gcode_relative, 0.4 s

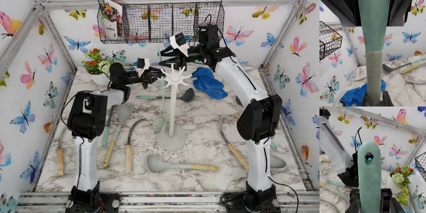R 449 31 343, -5 99 -13, 96 8 26, 38. L 472 30 246, 8 -99 11, -96 -11 -27, 12. Camera -106 31 835, 56 1 -83, 0 -100 -2

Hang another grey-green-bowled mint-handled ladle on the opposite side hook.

T1 G91 G1 X0.0 Y0.2 Z0.4 A0.0 B-0.3 C0.4 S31.0
T2 G91 G1 X0.0 Y0.0 Z0.0 A0.0 B0.0 C0.0 S0.0
